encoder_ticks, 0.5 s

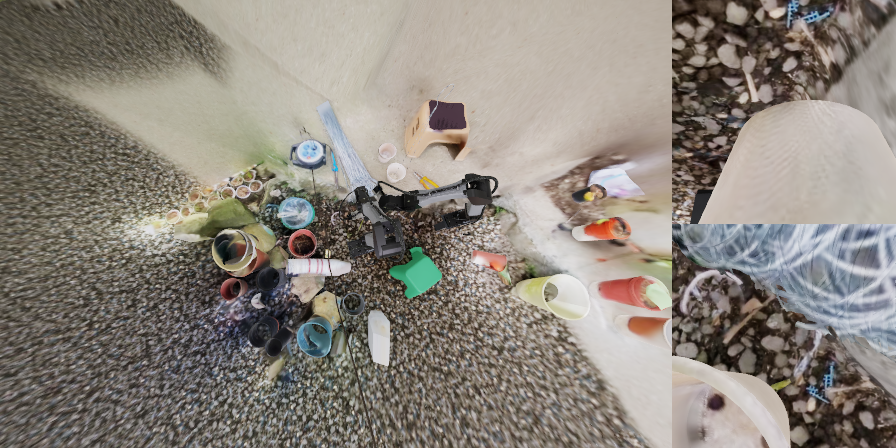R joints 71 118 75 -18 16 45, 196 161 293, 41 34 -85, 42 -89 -16, 6. L joints -3 73 26 -39 21 -94, 167 205 277, 5 -35 -93, 100 0 5, 6. Camera -78 473 1327, 22 -6 -97, -28 -96 0
2861,3395,2901,1840,2231,2559,6,2010,2879,2344,1607,2284,982,6

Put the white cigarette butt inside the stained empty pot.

2862,3396,2901,1838,2232,2558,0,2000,2898,2339,1650,2293,943,21
